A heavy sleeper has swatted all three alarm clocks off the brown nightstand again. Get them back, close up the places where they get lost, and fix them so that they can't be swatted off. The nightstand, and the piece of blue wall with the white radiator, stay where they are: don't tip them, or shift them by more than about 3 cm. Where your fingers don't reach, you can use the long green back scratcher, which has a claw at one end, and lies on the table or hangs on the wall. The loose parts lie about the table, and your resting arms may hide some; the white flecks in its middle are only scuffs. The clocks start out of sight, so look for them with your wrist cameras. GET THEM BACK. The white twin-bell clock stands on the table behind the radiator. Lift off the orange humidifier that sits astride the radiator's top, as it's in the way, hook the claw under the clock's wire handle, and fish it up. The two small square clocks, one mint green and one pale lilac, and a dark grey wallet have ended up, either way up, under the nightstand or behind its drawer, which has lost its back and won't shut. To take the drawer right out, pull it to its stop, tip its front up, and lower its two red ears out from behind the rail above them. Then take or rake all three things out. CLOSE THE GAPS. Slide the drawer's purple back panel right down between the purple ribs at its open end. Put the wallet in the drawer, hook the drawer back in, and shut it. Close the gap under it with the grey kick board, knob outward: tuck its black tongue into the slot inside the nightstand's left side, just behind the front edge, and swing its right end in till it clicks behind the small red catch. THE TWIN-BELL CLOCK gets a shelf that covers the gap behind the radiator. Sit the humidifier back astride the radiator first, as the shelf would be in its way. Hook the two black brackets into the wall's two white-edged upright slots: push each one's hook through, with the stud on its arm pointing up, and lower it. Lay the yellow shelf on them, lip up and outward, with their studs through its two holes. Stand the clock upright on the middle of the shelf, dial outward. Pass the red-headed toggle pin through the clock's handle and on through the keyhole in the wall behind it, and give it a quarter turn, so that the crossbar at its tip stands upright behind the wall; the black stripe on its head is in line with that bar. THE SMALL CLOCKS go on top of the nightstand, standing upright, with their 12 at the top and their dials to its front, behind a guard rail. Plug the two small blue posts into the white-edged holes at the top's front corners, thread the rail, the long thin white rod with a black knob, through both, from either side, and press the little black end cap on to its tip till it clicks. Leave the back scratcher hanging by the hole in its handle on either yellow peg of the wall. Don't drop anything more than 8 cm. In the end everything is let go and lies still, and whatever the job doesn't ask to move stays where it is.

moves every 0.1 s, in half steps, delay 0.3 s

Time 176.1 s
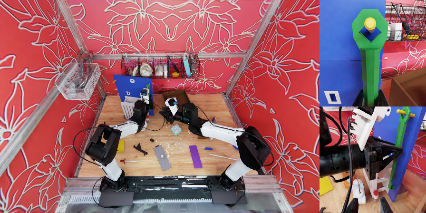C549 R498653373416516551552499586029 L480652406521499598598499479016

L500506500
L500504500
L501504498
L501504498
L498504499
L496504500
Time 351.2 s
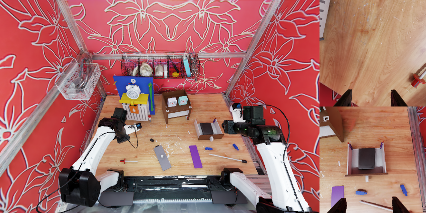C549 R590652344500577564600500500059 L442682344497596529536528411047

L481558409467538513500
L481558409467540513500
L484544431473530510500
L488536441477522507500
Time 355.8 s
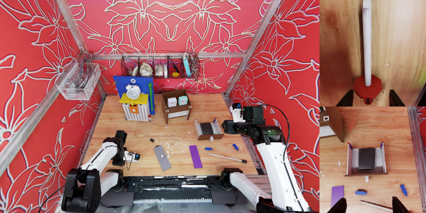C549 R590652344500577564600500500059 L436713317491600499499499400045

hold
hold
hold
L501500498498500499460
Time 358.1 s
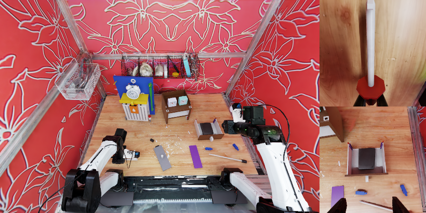C549 R590652344500577564600500500059 L435711319489599501501501400013

L493478590532460526490
L502472600542460524490
L507474603545460521490
L512476601548460520490
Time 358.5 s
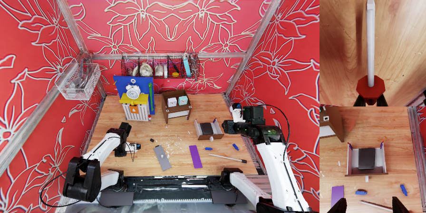C549 R590652344500577564600500500059 L434705329475597505516509402013

L519476602550460517490
L522476599552462516490
L528476599556464513490
L533476595557464511490
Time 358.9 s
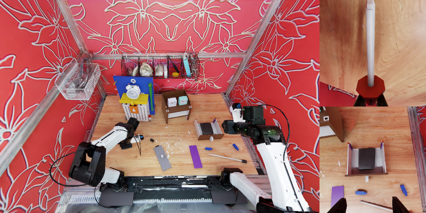C549 R590652344500577564600500500059 L436703343462591516529528408013

L540478589556468508490
L543480587555470506490
L540482574551476504490
L536482565547478502490
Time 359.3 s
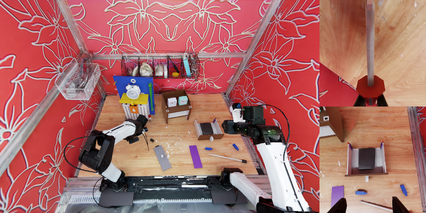C549 R590652344500577564600500500059 L442702355452583528538548421013

L531484552539484501490
L530486545530488501490
L518488533522492499490
L507486523517494501490
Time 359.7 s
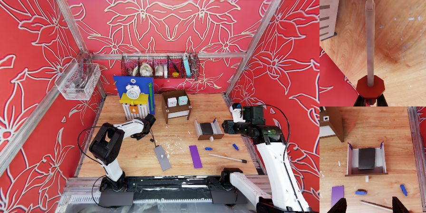C549 R590652344500577564600500500059 L450702364447576538543563436013

L499486517513496501490
L498486514511496501490
L499488515510498502490
L499488515508498502490
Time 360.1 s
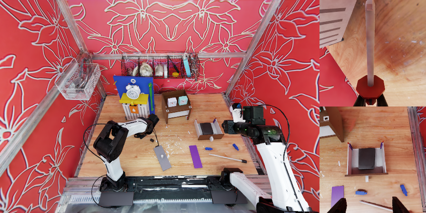C549 R590652344500577564600500500059 L453702367446573542545567442013

L504508520512498499490
L508528521512500497490
L509542519511500494490
L502548505504500497490
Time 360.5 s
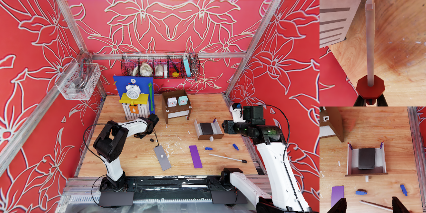C549 R590652344500577564600500500059 L453702368445572543546569444013

L496540498
L494534493497500501490
L493530490
L492530489494500504490
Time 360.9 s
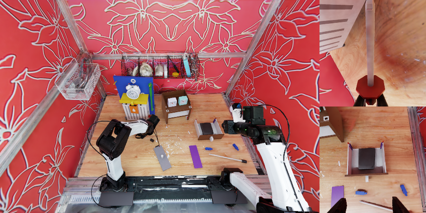C549 R590652344500577564600500500059 L454706371446570547547571447013

L491530487494500504490
L489530486494500504490
L490528484494500504490
L491520487494500504490
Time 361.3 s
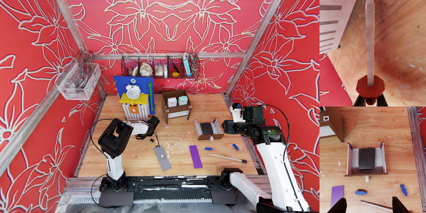C549 R590652344500577564600500500059 L454710371446570547547571447013

L492516489
L492512489
L493510490
L493510490
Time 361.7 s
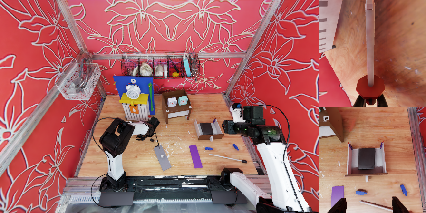C549 R590652344500577564600500500059 L453712370446570546546570446013

L493510490
L493510490
L494508493
L495504496
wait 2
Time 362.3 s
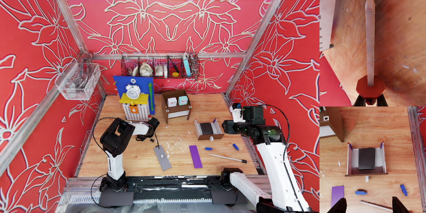C549 R590652344500577564600500500059 L453713369445571545546570445013

hold
hold
L500500500500500500515
L500500500500500500515
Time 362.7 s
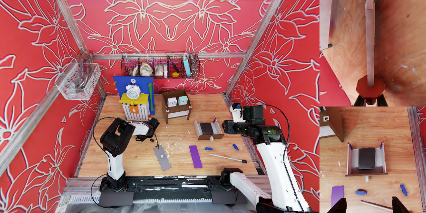C549 R590652344500577564600500500059 L453713369445571545546570445013

L500500500500500500513
hold
hold
hold
L516482490506508496500
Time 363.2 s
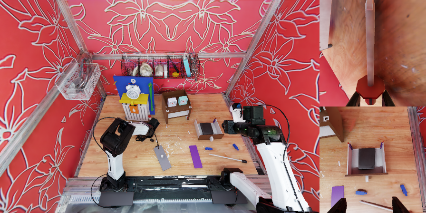C549 R590652344500577564600500500059 L453713369445571545546570445027

L530466479510514493500
L545456461506522487500
L557452458500528480500
L535460472489518471505
L509474486478510463505
L493490497470504455505
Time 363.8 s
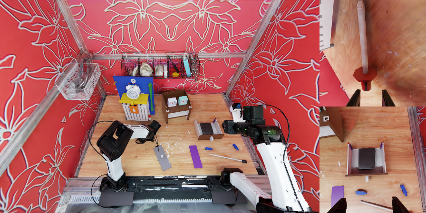C549 R590652344500577564600500500059 L456710365450571550543570444027

L489498499470502451500
L503500499473508445500
L513498500476510442500
L516494503482514439505
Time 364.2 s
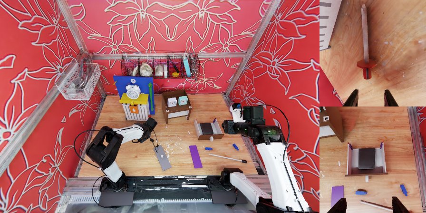C549 R590652344500577564600500500059 L456707362463581545552558438033

L519490502487514439505
L520484505495516436505
L522480506499518436500
L523474508508520435500
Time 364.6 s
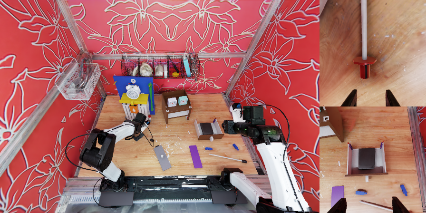C549 R590652344500577564600500500059 L452708362484593534566536434037

L524464516514522436500
L519458520522520440500
L515456525528518445500
L517460521527516457500
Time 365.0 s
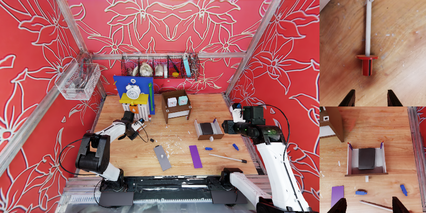C549 R590652344500577564600500500059 L450708362509595531572515433040

L517468515522516466500
L518474513520514472500
L511480510517510477500
L508486506515508478500
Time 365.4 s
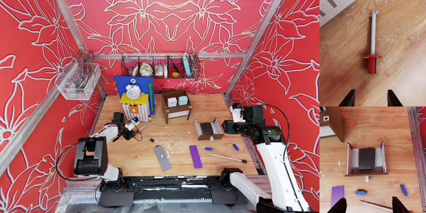C549 R590652344500577564600500500059 L448706363529588537573504432040

L506484507516508481500
L505486509516506481500
L507484508515508483500
L511482510513508486500
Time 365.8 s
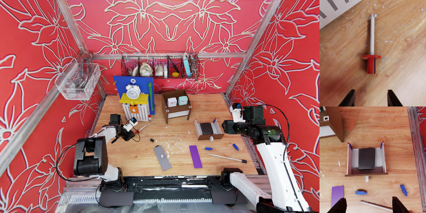C549 R590652344500577564600500500059 L447707363536585539573500432040

L515478511512508488500
L515480511511508490500
L514480509510508489500
L514482509509508491500
